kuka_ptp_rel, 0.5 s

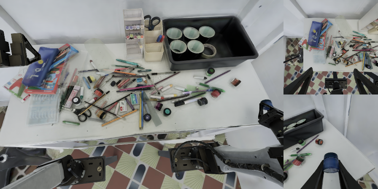R joints -86 89 33 3 -56 -34, 157 -526 83, 85 -29 -43, -41 -89 -20, 33. L joints 13 78 98 -83 7 11, 280 271 305, 47 -2 -88, 0 -100 2, 93. Camera 47 -2 564, 39 -7 -92, -10 -99 3

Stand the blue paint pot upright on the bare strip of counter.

R: PTP_REL {A1 -1.27, A2 14.07, A3 -4.56, A4 18.88, A5 -1.12, A6 -2.02}
R: GRIP(25.8)
